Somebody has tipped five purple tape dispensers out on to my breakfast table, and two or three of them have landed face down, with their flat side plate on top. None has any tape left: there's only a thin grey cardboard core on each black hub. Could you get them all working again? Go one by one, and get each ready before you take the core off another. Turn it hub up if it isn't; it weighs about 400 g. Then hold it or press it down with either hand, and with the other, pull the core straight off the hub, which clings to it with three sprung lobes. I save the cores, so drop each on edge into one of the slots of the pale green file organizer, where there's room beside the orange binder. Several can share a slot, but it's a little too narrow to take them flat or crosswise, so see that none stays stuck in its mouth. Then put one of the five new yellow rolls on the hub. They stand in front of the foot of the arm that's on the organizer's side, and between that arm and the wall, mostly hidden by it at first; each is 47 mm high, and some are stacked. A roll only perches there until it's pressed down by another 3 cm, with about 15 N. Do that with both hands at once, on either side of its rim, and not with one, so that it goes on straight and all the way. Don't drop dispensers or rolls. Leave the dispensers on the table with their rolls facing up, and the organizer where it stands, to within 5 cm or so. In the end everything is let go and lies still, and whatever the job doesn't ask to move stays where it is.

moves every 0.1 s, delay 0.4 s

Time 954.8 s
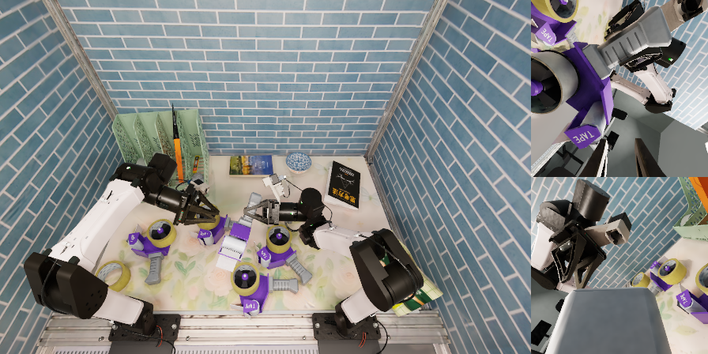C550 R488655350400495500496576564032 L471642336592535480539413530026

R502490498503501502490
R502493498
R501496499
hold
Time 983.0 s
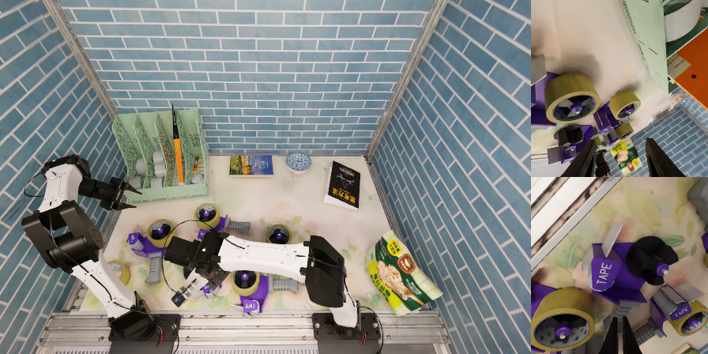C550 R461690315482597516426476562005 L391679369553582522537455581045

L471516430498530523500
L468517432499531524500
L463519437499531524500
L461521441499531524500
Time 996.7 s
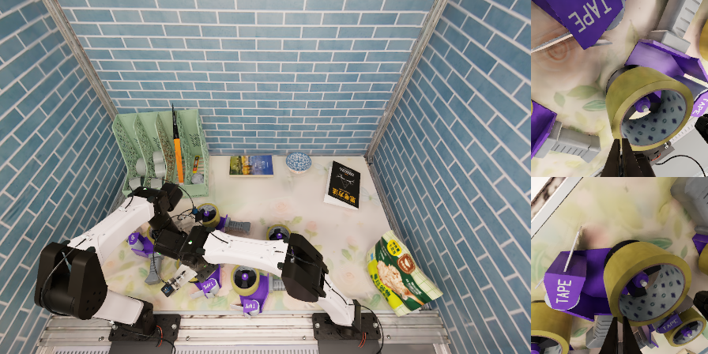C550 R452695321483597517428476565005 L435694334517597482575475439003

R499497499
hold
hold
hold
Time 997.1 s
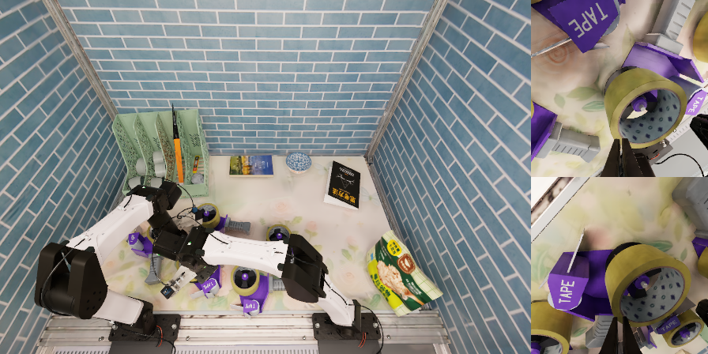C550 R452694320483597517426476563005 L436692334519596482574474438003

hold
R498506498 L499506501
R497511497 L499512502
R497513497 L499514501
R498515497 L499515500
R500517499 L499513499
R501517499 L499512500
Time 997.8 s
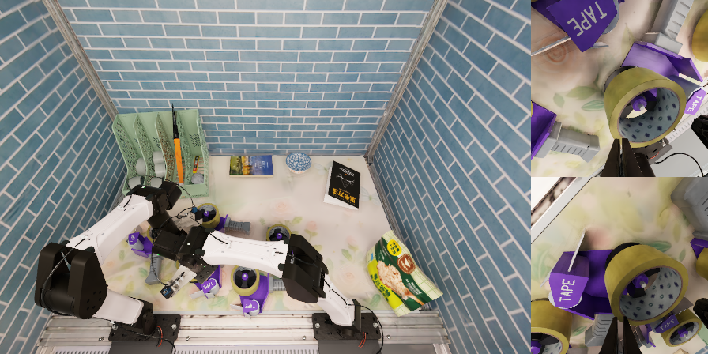C550 R451694320482597517426476562005 L435693334519596482574474438003

R502519499499501498500 L499512498
R504522499499501497500 L499512496498500501500
R505524500498501496500 L499512494
R506526500498501495500 L499511494497500501500
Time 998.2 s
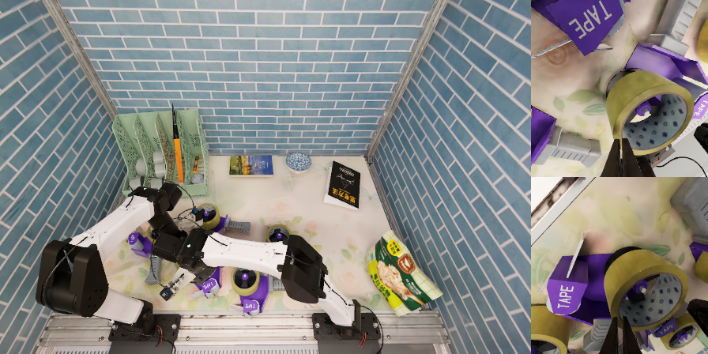C550 R451695319481597517426475562005 L435695335519596482574474438003

R505526500498501495500 L499513494
R505527500499501496500 L499516495
R505531500499501496500 L499519494
R505534500499501496500 L499522494
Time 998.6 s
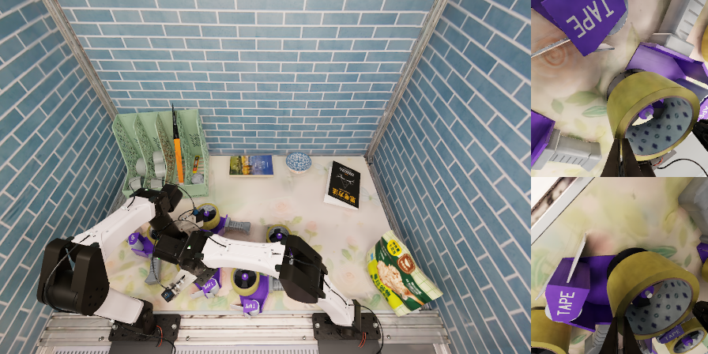C550 R451698319483597516425476562005 L435697334519596481574473438003

R505535500498501496500 L499523494
R505532501499501496500 L499521495
R505531501499501496500 L499519496
R505532501499501496500 L499520496
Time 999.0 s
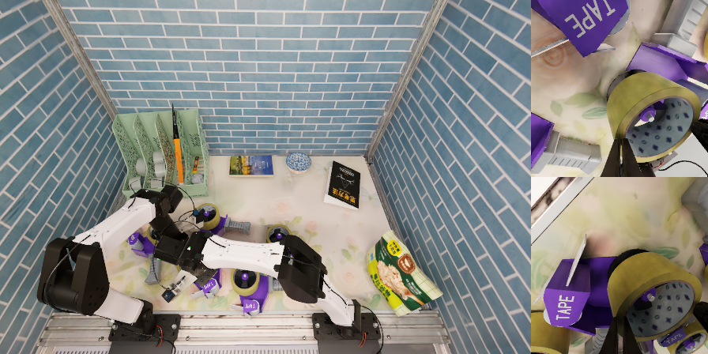C550 R451700319483597516425476562005 L435699334519596481574473439003

R507532501499501495500 L499517494
R508531501499502495500 L499515493497500501500
R509530501499502494500 L498512493497501501500
R510531501499502494500 L498512492496501501500
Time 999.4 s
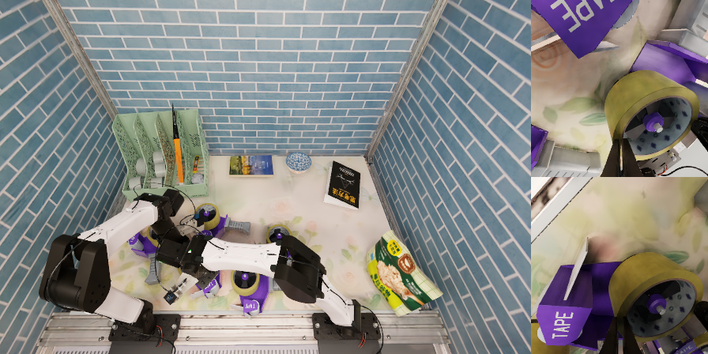C550 R451704319483597516425477562005 L435703333519596480574473439003

R511533501499501493500 L498512491496501501500
R512535501498501492500 L498513490496501502500
R512535501498502492500 L498513490496501502500
R512534501498502492500 L498513490496500502500
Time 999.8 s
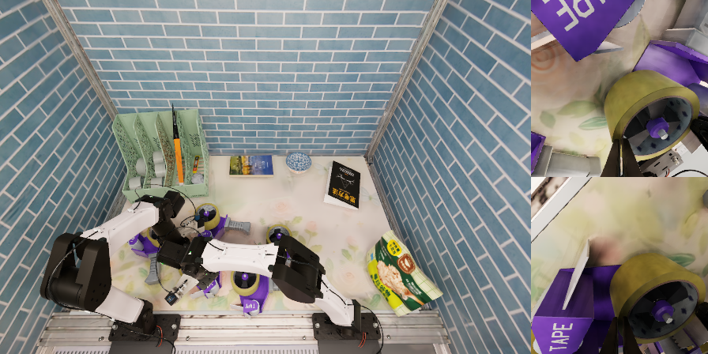C550 R451706319484597515425478562005 L435704333519596480574472439003

R512534501498502492500 L498513490496500502500
R512534501498501492500 L498513490496500502500
R512534501498501492500 L498513490496501502500
R512534501498502492500 L498513490496500502500
R512534501498502492500 L498513490496500502500
R512534501498502492500 L498513490496500502500
R509526501499501494500 L498508495499500501500
R506519501500501497500 L499503500501500501500
R502502501500501499500 L499489502502500501500
R498487502501501502500 L499475503
R504468500 L495460493
R509451499 L490451480
R528443493 L483454459
R546440488 L478459446
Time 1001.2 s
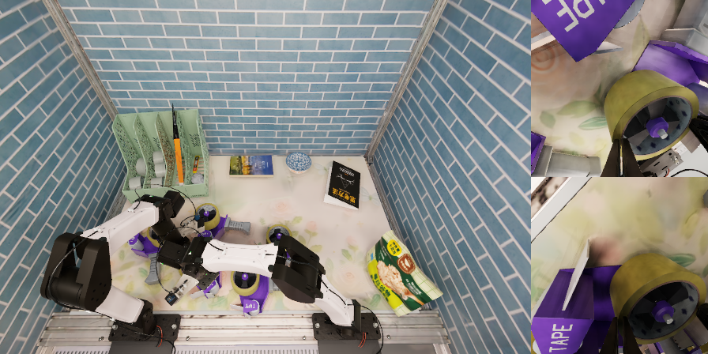C550 R451706319484597515425478562005 L435702334520596480574472439003

R555449485 L478469446497500502500
R555463485 L480477449496501502500
R541480489500501498540 L484487459495502502540
R531490492500502497540 L487493468495502502540
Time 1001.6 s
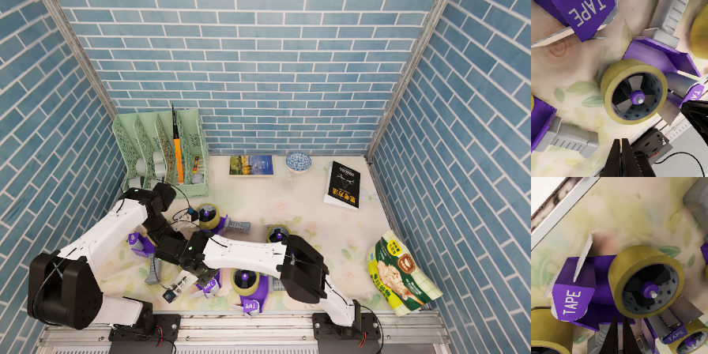C550 R456692317481597516425475562005 L433687329521597486574475438003

R519496496500502498540 L491498478495502502540
R513498498500502499540 L494501486497502502540
R509498499500502500538 L496503491498501502538
R508498500500502500518 L496503493499501502519
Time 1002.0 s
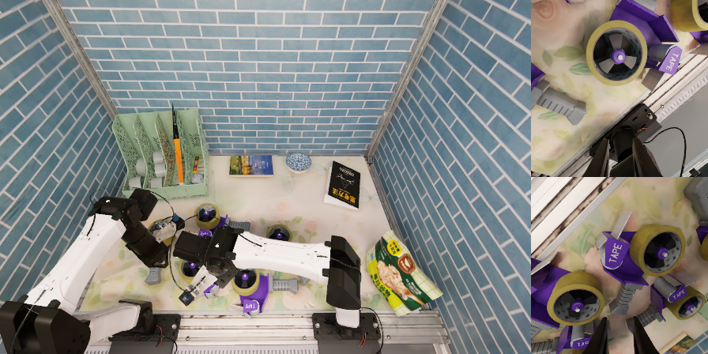C550 R469682313481597516425475561044 L428680317522596485574474439042

R507497500 L496503494499501502505
R507497500 L496503494
R506497500 L497503495
R504498501 L498503496
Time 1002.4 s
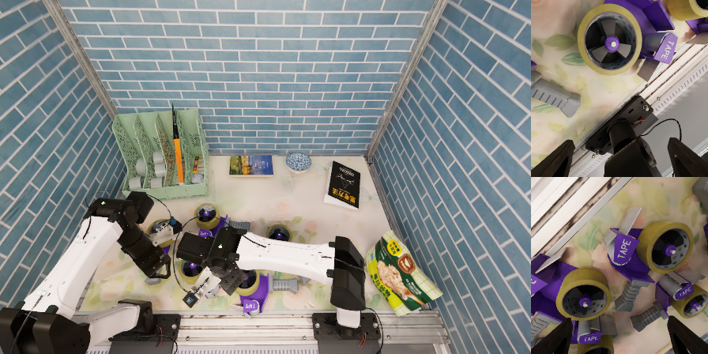C550 R470682313482597515424477561090 L427679315522596483574472439090

R502500501 L499502498
hold
R500501501
hold
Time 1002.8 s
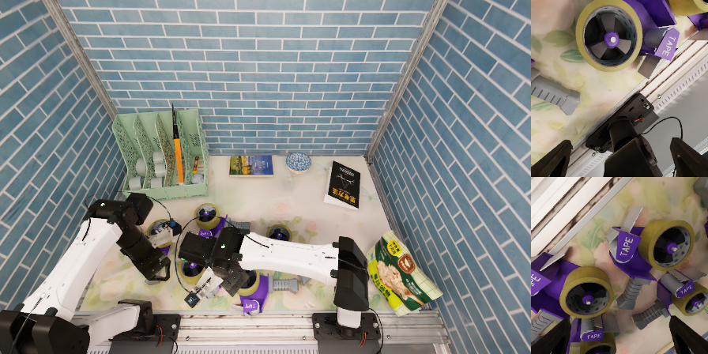C550 R472681312482597516425476562090 L427680314520596482574473438090

hold
hold
hold
hold
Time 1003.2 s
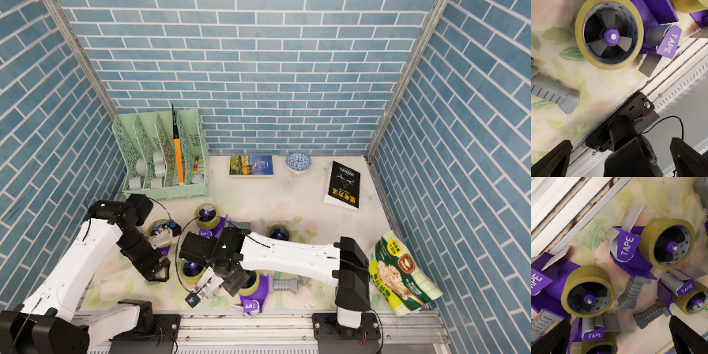C550 R472681312482597516426476562090 L426680314520596482574473438090

hold
hold
hold
hold
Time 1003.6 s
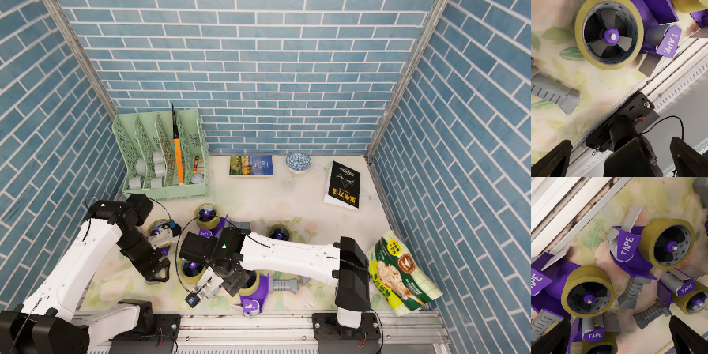C550 R472681312482597516426476562090 L426680314520596482574473438090

hold
hold
hold
hold
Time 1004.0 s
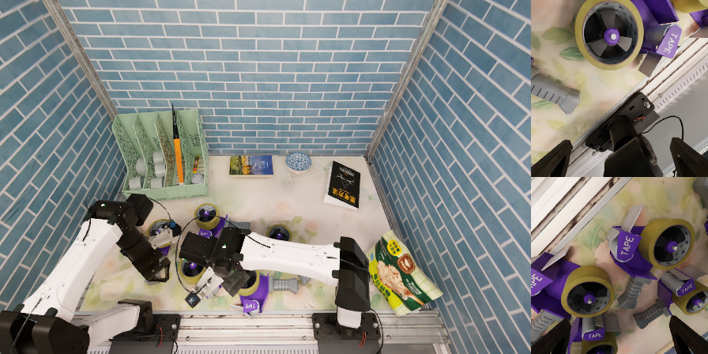C550 R472681312482597516426476562090 L426680314520596482574473438090

hold
hold
hold
hold
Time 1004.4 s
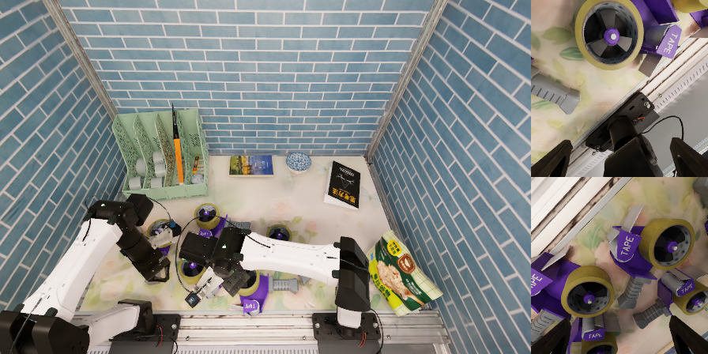C550 R472681312482597516426476562090 L426680314520596482574473438090

done
